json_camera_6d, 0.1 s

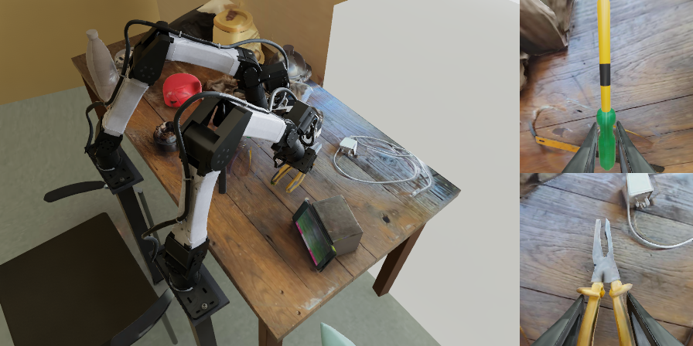R 120 -28 1153, 33 31 89, 77 46 -44, 53. L 10 -134 1229, 18 59 79, 38 70 -61, 22. Camera 891, 0 -66 -75
{"right": {"position": [0.120, -0.028, 1.153], "rotation": [0.544, -0.834, 0.090, 0.773, 0.456, -0.441], "gripper": 0.053}, "left": {"position": [0.010, -0.134, 1.229], "rotation": [0.908, -0.406, 0.101, 0.379, 0.697, -0.609], "gripper": 0.022}}

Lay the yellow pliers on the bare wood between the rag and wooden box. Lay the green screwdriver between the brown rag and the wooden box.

{"right": {"position": [0.120, -0.016, 1.180], "rotation": [0.471, -0.871, 0.141, 0.847, 0.401, -0.350], "gripper": 0.013}, "left": {"position": [0.000, -0.106, 1.259], "rotation": [0.921, -0.367, 0.127, 0.364, 0.701, -0.613], "gripper": 0.000}}
